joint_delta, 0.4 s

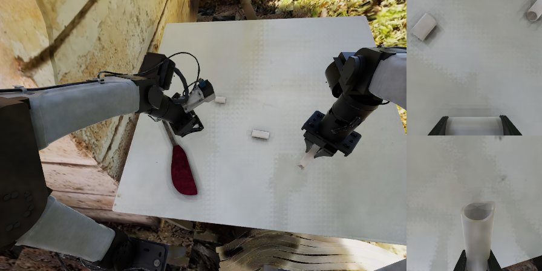R joints 4 105 77 -69 -5 38, 303 -193 73, -13 8 -99, -56 -83 1, 18. L joints -7 98 59 -28 23 40, 362 118 61, 30 -43 -85, -80 -60 3, 49. Camera 59 -5 550, 46 17 -87, 18 -98 -9

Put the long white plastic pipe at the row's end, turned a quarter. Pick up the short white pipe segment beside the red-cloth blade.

R490590654469479728482 L525493404729694501457
